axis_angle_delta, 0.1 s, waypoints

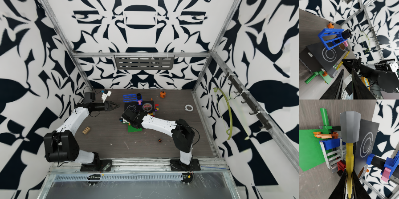R 308 38 161, 70 6 -72, 71 8 70, 12. L 330 165 260, 26 -93 -26, -47 -36 81, 21. Camera -129 -46 891, 63 -2 -77, -1 -100 1

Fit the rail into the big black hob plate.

right position: -0.1 0.5 -0.1; rotation: -0.87 -0.14 0.47 0.3; gripper: 0.0
left position: 0.1 0.0 -0.1; rotation: -0.32 -0.53 -0.78 0.4; gripper: 2.2
